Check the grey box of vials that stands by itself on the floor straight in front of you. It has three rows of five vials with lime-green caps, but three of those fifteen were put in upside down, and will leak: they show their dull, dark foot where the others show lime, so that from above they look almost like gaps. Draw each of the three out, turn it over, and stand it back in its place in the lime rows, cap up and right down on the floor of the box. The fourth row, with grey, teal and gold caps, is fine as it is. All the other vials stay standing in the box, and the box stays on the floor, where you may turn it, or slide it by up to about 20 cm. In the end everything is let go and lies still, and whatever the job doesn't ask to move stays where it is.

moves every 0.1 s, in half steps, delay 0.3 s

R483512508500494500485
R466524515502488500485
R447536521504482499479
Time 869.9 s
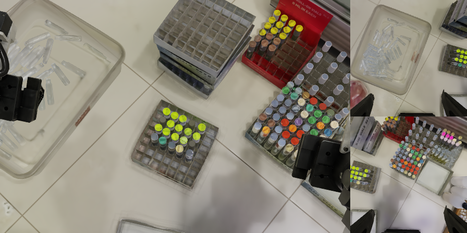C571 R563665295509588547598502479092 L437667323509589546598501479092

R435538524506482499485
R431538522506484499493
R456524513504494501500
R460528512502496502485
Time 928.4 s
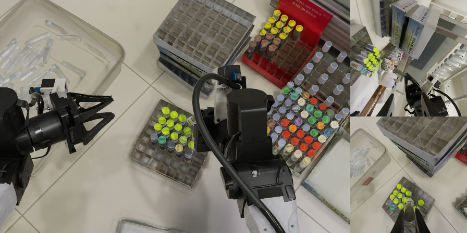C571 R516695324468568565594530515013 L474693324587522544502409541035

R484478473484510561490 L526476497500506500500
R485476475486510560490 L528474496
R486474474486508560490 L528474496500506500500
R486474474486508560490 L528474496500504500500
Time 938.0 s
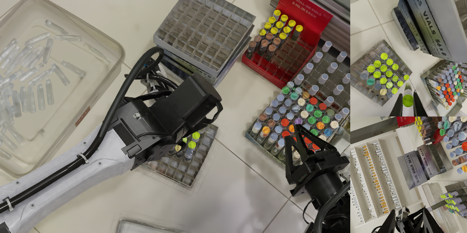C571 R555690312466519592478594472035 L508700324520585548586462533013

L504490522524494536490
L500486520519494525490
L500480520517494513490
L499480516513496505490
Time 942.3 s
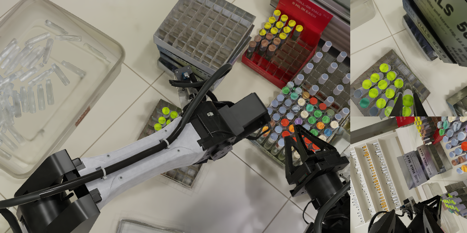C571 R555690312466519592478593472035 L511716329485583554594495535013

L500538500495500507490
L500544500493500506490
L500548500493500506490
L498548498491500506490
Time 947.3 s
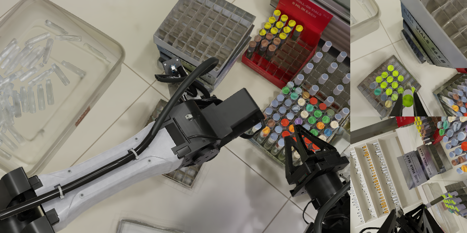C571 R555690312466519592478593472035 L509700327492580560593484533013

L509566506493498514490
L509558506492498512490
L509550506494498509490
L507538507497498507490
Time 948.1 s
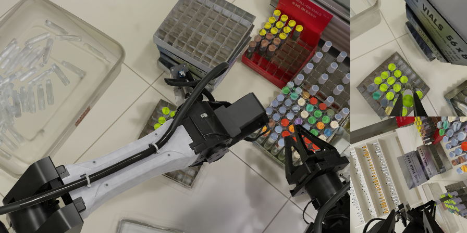C571 R555690312466519592478593472035 L509709327485582555594494534013

L509540506497498505490
L509532506
L507526507
L507522507
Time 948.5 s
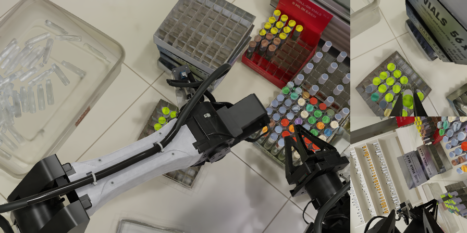C571 R555690312466519592478593472035 L509712327484582555594496534013

L507522507
L507522507
L507522505
L505518503
L503508504
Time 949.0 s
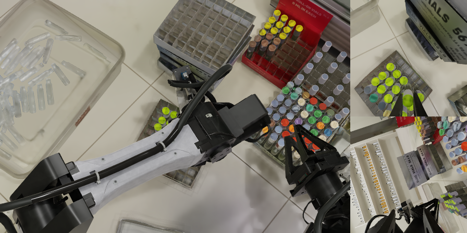C571 R555690312466519592478593472035 L510713327484582554594496534013

hold
hold
hold
L502498500503488493490
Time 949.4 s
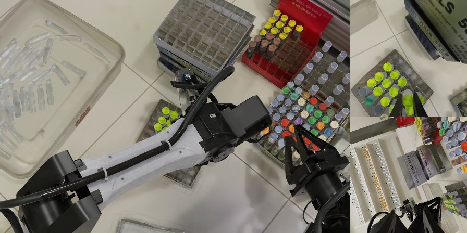C571 R555690312466519592478593472035 L510715328482583554594498534013

L500498500503478485490
L500504500504480489490
L502508502503488493490
L502512502500494498490
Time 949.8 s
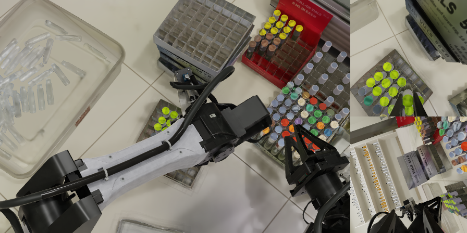C571 R555690312466519592478593472035 L510716328482583554593496536013

L500512502
L502512502
L502508500
L502506500
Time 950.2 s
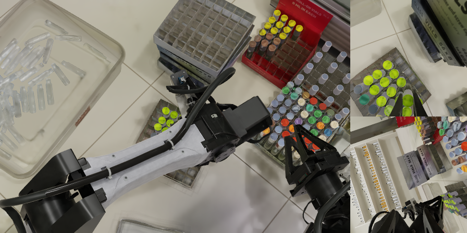C571 R555690312466519592478593472035 L510717328481583553590493542013

L502506498
L502506498
L500506500
L500506500
L500504498
L501504496
L500504498
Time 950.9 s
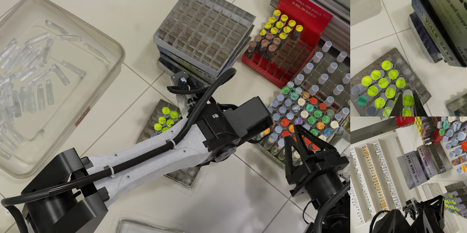C571 R555690312466519592478593472035 L510718328481582553590493543013

L500504498
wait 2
L497508496498494500490
L495514497498488498490
L495518497499484496490
L495514497501482496490
L495506497501486496490
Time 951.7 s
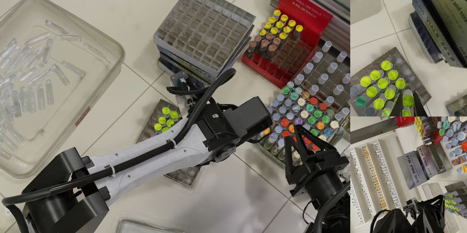C571 R555690312466519592478593472035 L510719328481583553589492544013

L498506498500490498490
L498508498
L498506498
hold
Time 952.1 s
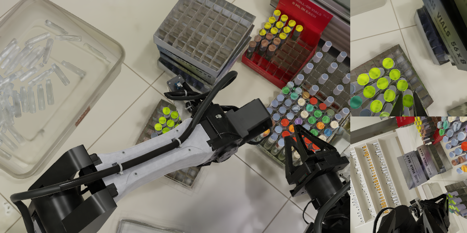C571 R555690312466519592478593472035 L510722328479583551585490551013

hold
hold
hold
hold
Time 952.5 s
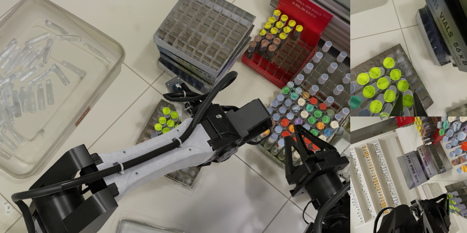C571 R555690312466519592478593472035 L510722328478583551584490553013

hold
hold
hold
L500502500498500502514
L500502500498502502508
L502502500498502502505
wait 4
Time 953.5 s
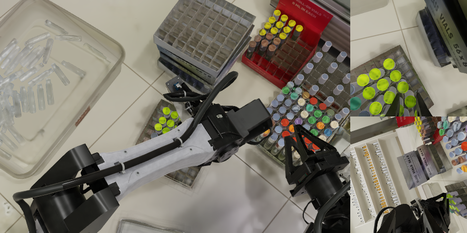C571 R555690312466519592478593472035 L510722328477583552585490553020

L509486502501500496500
L513470505504500491500
L515460505505500487500
L513450505509500484500
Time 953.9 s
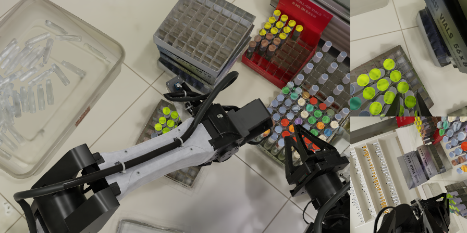C571 R555690312466519592478593472035 L510722328477583552585491553020

L509414494507510486515
L503378483506520491515
L501354463507534493518
L506342452511544492511
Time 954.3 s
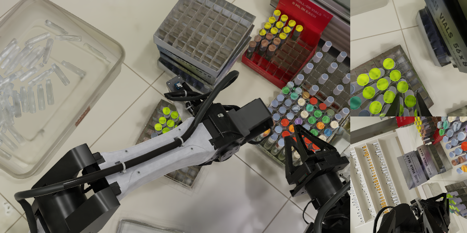C571 R555690312466519592478593472035 L510722328477583551585491552024

L506364450511544494505
L504392458511540496500
L500424480511526496500
L496446491510514498500
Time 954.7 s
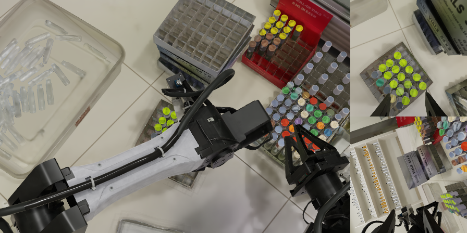C571 R555690312466519592478593472035 L509706319487586550593493536045

L491456498510508498500
L494458501511504496500
L496456503513504493500
L495456503513502493500
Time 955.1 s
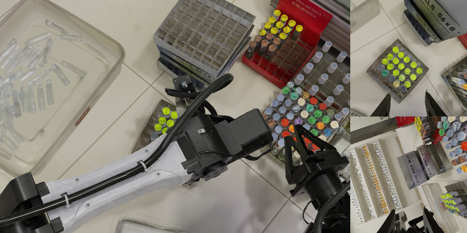C571 R555690312466519592478593472035 L510702316491586550596494527045

L493460504513502495500
L493472506510500498500
L495488505506500501500
L496498503
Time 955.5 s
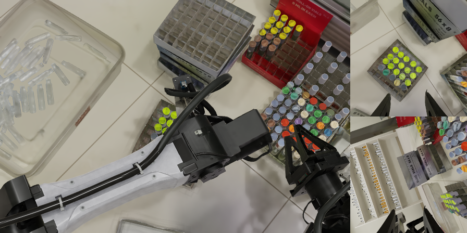C571 R555690312466519592478593472035 L510700316493585552596492525045

L498502502
hold
hold
hold
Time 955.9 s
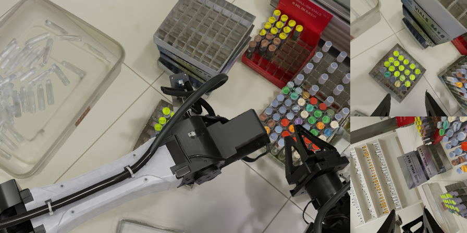C571 R555690312466519592478593472035 L509697316494583555596491525045

hold
hold
hold
hold
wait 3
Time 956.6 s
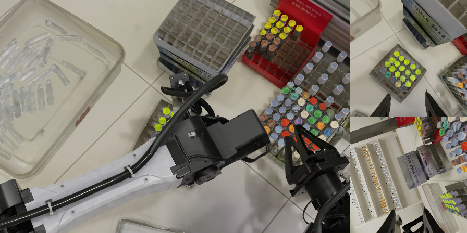C571 R555690312466519592478593472035 L509697316493583555597491525045

hold
hold
hold
hold
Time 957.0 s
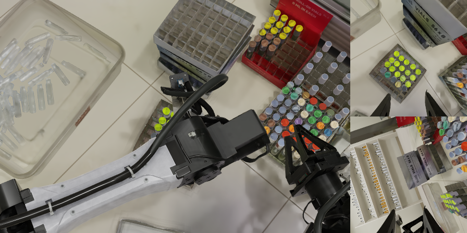C571 R555690312466519592478593472035 L509697316493583555597491525045

done
